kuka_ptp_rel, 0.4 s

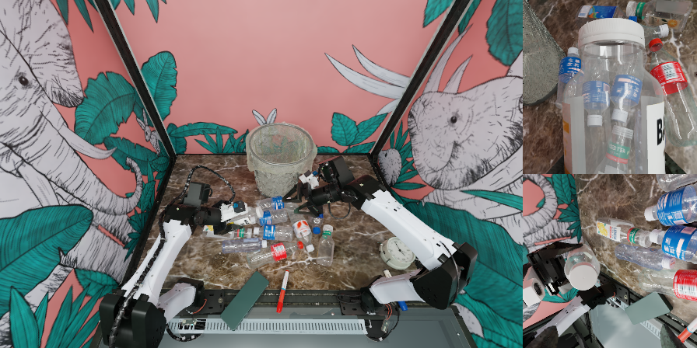R joints 33 80 79 -50 -40 52, 243 -28 269, 7 79 -61, -7 -60 -80, 74. L joints -14 62 53 -50 40 63, 230 155 197, 28 -70 -65, -96 -19 -20, 56. Camera -134 71 877, 65 0 -76, 0 -100 0

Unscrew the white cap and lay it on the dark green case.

R: PTP_REL {A1 2.38, A2 1.82, A3 -2.38, A4 7.69, A5 -3.58, A6 5.44}
R: GRIP(72.4)
L: PTP_REL {A1 -0.01, A2 0.00, A3 -0.05, A4 0.05, A5 0.03, A6 -0.01}
L: GRIP(15.6)
